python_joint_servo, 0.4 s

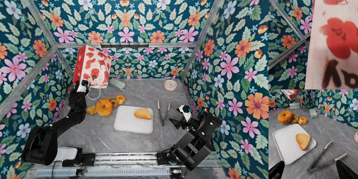R joints -52 72 50 -85 -70 -108, 216 -320 214, 66 67 -35, 71 -71 -1, 92. L joints -7 78 36 55 -27 43, 417 325 316, 92 34 19, 38 -70 -60, 5. Camera -115 -55 884, 63 -1 -77, -1 -100 0
right.servo_j([-0.915, 1.255, 0.869, -1.476, -1.224, -1.886])
right.gripper.move(0.092)
left.servo_j([-0.122, 1.366, 0.634, 0.963, -0.480, 0.746])
left.gripper.move(0.005)

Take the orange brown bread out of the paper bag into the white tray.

right.gripper.move(0.093)
left.servo_j([0.011, 1.145, 0.551, 0.633, -0.414, 0.955])
left.gripper.move(0.000)
